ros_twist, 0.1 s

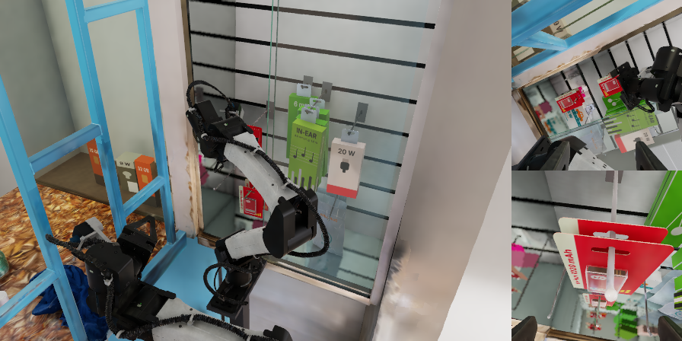R 81 -351 318, 8 -86 -50, -99 -11 2, 93. L 122 9 299, 25 -97 3, -44 -8 89, 53. Camera -343 515 847, 33 -78 -53, -92 -39 0

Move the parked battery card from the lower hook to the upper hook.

right_twist: {linear: {x: 0.024, y: 0.024, z: 0.016}, angular: {x: -0.01, y: -0.02, z: 0.19}}
right_gripper: {position: 0.094}
left_twist: {linear: {x: 0.000, y: 0.000, z: 0.000}, angular: {x: 0.00, y: 0.00, z: 0.00}}
left_gripper: {position: 0.054}
